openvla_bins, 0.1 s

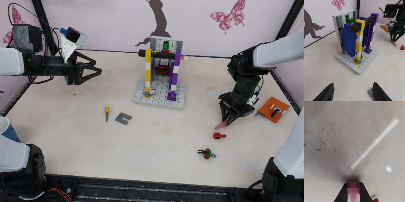R 270 71 698, -14 77 62, 51 59 -62, 19. L -182 -108 614, 82 -8 57, 49 61 -62, 58. Camera 543, 3 -72 -69

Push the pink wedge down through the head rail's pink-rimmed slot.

129 122 123 129 127 127 0 128 128 128 128 128 128 160
